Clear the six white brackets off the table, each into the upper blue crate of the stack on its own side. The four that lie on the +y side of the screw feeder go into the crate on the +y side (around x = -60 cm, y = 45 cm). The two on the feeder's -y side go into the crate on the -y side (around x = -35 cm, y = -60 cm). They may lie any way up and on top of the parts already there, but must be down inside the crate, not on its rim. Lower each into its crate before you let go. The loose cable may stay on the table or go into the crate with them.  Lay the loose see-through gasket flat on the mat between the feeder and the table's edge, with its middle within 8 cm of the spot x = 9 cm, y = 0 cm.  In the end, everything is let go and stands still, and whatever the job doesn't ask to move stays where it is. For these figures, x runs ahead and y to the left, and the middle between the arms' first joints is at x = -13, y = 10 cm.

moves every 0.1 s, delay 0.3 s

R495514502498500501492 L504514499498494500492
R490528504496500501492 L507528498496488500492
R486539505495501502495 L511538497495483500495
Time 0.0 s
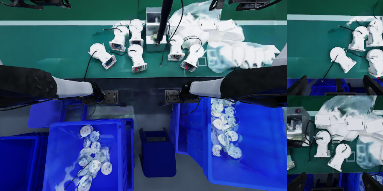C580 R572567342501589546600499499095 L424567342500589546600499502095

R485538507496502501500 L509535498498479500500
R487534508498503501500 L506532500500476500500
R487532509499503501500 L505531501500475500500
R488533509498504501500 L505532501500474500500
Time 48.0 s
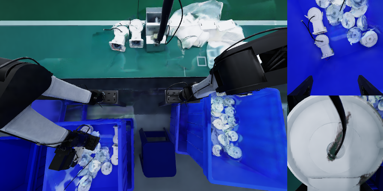C580 R624629282522598497495498400063 L421650209494596472406504534077

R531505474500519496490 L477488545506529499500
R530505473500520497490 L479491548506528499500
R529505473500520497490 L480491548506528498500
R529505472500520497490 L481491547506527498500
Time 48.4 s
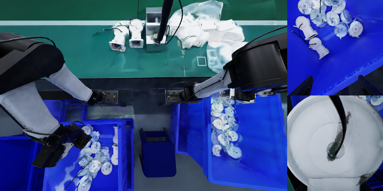C580 R632632275521598494477499403063 L413642218485596476420503560077

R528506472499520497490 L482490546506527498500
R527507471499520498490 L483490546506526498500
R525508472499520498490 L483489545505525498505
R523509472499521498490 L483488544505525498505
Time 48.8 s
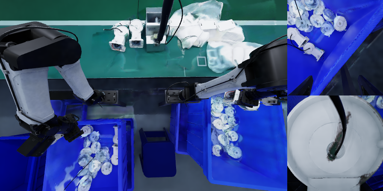C580 R640636267520597490460499408063 L405637230480596482441503581077

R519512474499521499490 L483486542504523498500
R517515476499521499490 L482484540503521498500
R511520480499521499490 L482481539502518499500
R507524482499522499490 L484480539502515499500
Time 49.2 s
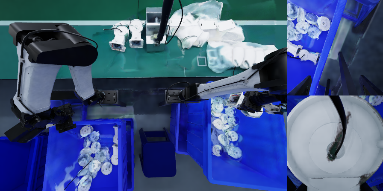C580 R647639260519597486444499417063 L399634244477597490467502594081

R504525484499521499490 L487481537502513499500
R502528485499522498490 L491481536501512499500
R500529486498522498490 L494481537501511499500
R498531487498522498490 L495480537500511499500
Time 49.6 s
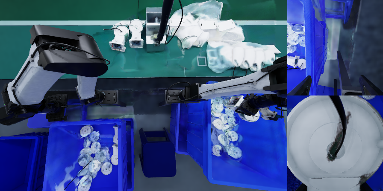C580 R650647255515597483429499429063 L393630257475597498493500600081

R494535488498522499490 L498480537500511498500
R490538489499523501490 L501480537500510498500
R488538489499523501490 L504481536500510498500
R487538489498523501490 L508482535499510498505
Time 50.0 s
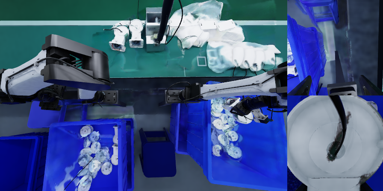C580 R652656253514597481418500443063 L391625271475597504513499599081

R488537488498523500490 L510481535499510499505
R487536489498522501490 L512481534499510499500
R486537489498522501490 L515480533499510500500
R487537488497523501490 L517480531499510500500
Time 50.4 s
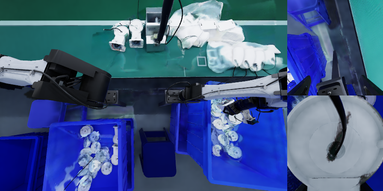C580 R650668252509597479408500460063 L392620285477597509531499595084

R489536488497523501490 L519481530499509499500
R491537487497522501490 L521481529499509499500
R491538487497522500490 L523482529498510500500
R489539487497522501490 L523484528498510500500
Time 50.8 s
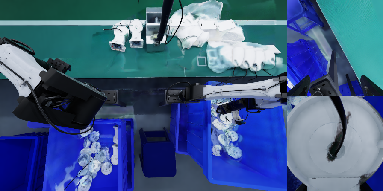C580 R647680251505597478402500478063 L398615297479597513549499587086

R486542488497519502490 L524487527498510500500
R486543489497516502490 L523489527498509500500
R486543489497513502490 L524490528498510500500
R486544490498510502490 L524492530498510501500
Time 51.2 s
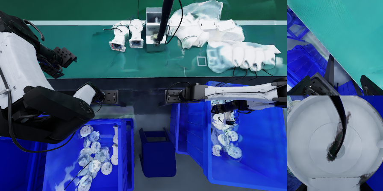C580 R647692249501597477400500497063 L407611308482597517564499576086

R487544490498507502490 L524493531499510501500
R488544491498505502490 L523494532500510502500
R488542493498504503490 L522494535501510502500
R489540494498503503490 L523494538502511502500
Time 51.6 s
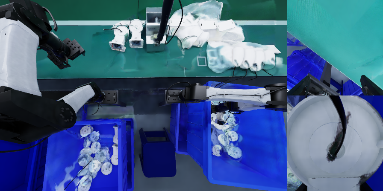C580 R645707248499597477400501507063 L417609317486597518577499564086

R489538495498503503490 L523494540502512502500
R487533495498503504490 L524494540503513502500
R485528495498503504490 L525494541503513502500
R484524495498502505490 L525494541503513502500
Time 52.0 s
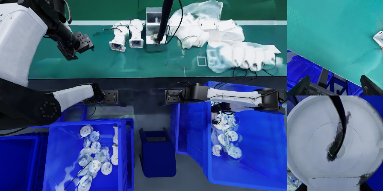C580 R645720248500597477400502509063 L426609326489598518586500550086

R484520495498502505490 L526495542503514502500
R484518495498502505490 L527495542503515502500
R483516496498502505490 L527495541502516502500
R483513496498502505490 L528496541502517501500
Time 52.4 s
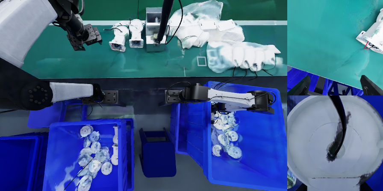C580 R646729247501597477401503510063 L435609337492598520593500536086

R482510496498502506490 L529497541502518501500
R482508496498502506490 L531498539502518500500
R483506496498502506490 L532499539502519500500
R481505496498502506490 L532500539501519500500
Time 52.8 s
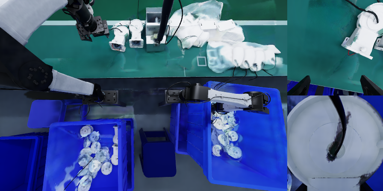C580 R646732247501597477401503510063 L444609348495597522598500521086

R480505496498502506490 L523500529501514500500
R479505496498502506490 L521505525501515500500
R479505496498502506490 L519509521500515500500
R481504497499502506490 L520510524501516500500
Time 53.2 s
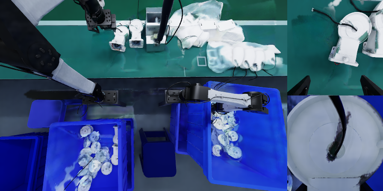C580 R647733247502597477401504510063 L453609359499597523600500503086

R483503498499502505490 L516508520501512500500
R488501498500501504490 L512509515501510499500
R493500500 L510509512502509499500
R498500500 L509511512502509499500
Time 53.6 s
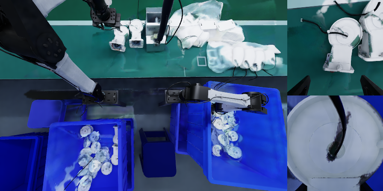C580 R644734247499597475401502511063 L457612364501597523600501490086

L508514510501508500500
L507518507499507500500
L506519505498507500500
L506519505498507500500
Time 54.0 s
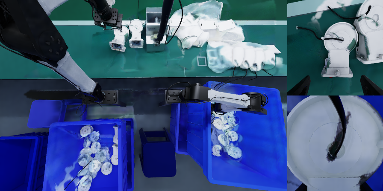C580 R642734246496597475401499512063 L459612366504597525599501483086

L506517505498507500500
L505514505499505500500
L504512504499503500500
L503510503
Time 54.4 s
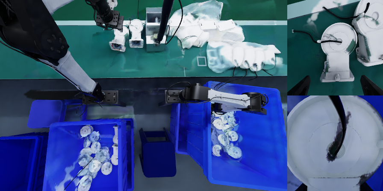C580 R641734246496597475401499512063 L460615367505597524597501477086

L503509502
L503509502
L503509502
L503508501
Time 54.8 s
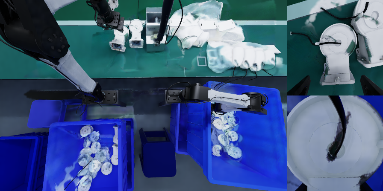C580 R642734246496597475401499512063 L460617368506597525597501475086

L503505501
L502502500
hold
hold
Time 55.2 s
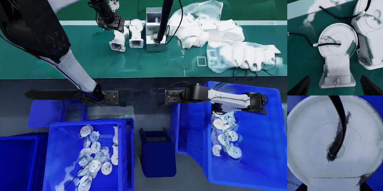C580 R642734246496597475401499512063 L460619368506597523597501475086

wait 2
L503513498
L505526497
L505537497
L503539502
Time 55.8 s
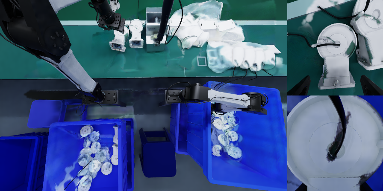C580 R642734246496597475401499512063 L461619368506597523597500474086

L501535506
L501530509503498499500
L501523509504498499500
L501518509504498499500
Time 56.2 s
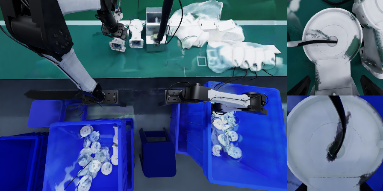C580 R642734246496597475401499511063 L462631365505598520596500472086

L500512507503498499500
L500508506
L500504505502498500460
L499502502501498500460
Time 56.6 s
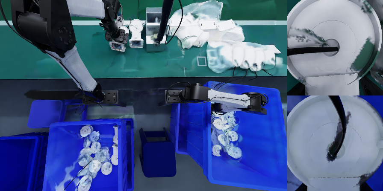C580 R642734246496597475401499511063 L462639366506598521596500472086

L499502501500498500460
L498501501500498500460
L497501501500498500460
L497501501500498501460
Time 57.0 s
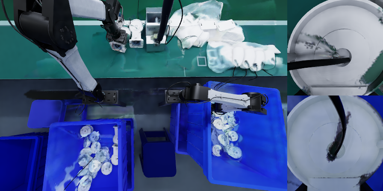C580 R642734246496597475401499511063 L463641367507597523596500472065

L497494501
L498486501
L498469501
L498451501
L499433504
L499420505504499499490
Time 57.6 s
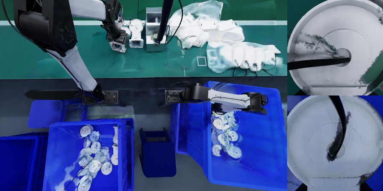C580 R642734246496597475401499511063 L463640366506597522596500472065

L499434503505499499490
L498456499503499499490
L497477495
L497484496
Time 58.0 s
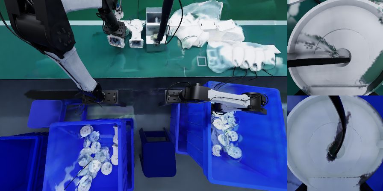C580 R642734246496597475401499511063 L463627368506598521596500473065

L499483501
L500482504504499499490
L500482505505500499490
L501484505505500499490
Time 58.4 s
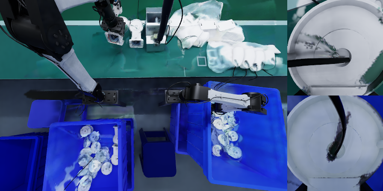C580 R642734246496597475401499511063 L463623366506598519596500473065

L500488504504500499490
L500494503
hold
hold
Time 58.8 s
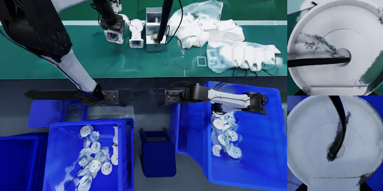C580 R642734246496597475401499511063 L463619367506597522596500473065

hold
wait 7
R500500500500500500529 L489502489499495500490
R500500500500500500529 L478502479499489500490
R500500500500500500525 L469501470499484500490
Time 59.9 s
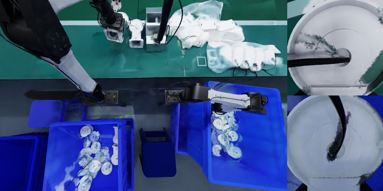C580 R642734246496597475401499511063 L463618367507597523596500473065

R507487498 L464498467500481501490
R514475495 L464497469502480501490
R521463493 L465500469501480500490
R523450493 L465502469500480500490
